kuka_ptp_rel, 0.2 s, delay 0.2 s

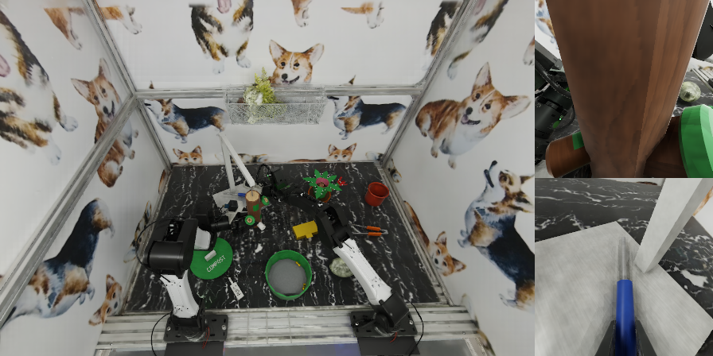R joints 32 164 140 -14 -36 -36, 528 150 27, 22 84 -49, 97 -15 18, 15. L joints -4 106 35 57 73 13, 339 119 134, 23 -97 -6, -97 -23 0, 51. Camera -129 70 893, 66 -1 -75, -2 -100 -1

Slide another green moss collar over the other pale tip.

R: PTP_REL {A1 0.03, A2 -0.08, A3 -1.05, A4 0.93, A5 0.13, A6 0.16}
R: GRIP(10.4)
L: GRIP(41.5)
